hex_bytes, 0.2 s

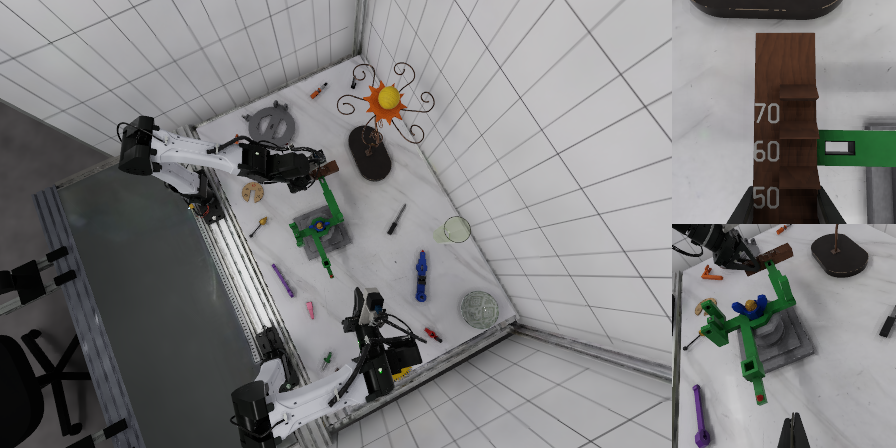R 54 767 -51, -19 50 84, 97 25 7, 0. L -93 874 313, 46 86 22, 40 2 -92, 35. Camera 976, 0 98 17, 100 0 0

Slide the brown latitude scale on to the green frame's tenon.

800800800800800800FFF7FE83A800801800800FFF
